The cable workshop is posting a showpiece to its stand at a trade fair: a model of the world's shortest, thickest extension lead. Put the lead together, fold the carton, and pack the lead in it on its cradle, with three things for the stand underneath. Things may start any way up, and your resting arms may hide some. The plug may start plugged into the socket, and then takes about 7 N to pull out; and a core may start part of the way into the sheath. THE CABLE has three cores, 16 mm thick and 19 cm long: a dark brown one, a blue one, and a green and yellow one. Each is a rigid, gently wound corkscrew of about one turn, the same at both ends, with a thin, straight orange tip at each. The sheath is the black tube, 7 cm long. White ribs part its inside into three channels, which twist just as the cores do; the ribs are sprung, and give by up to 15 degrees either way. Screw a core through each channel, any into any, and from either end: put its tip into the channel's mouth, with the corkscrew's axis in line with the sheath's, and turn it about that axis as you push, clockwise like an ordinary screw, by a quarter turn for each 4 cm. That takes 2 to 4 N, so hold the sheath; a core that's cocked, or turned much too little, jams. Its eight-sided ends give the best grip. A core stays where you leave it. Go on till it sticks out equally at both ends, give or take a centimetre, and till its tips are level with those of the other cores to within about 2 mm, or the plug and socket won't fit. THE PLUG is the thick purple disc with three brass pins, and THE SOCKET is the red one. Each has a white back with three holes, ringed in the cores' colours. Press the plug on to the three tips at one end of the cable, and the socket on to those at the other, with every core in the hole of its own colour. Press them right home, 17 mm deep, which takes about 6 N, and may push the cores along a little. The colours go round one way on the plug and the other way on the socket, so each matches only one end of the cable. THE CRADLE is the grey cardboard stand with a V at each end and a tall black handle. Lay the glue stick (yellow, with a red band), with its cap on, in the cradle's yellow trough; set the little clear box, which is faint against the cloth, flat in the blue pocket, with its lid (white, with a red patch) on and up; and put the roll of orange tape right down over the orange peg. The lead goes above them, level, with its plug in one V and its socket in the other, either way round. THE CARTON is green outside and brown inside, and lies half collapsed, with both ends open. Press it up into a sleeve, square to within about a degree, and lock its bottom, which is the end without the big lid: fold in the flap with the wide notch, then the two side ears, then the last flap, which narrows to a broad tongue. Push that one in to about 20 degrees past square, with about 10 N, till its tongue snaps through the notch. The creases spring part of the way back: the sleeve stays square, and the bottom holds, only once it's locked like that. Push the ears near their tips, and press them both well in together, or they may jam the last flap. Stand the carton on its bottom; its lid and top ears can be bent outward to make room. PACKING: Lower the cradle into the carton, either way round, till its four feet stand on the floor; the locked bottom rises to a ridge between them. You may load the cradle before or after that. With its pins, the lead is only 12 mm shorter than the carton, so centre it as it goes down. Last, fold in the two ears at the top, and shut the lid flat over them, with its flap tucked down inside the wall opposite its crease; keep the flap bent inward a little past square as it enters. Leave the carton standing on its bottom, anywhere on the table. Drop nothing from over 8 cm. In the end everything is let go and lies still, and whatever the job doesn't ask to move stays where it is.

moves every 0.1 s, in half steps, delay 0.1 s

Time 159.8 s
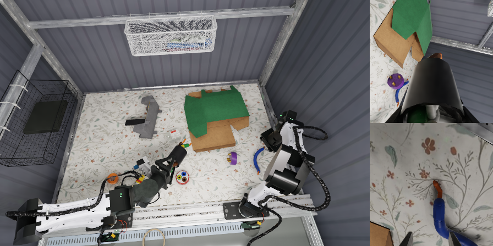C560 R594728349492599512550515415036 L487686316553527580503404529057

R508550494493500490500 L502468502503500490490
R506550502496500492500 L504468500503500490490
R507534510500500492500 L504468500503500490490
R507526512502500492500 L502468502503500490490
